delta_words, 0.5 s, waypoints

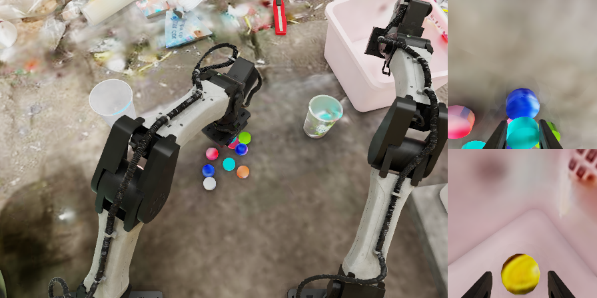R 430 749 653, 22 70 68, 96 -1 -29, 51. L 13 790 399, 7 99 13, 65 -14 75, 28. Camera 817, 0 91 41, 100 0 0

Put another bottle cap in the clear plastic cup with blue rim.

R left 26 up 111 near 76 tipnear 7 cw 4 tipleft 4 close 1 L left 34 up 133 near 20 tipnear 4 cw 6 tipleft 3 close 10
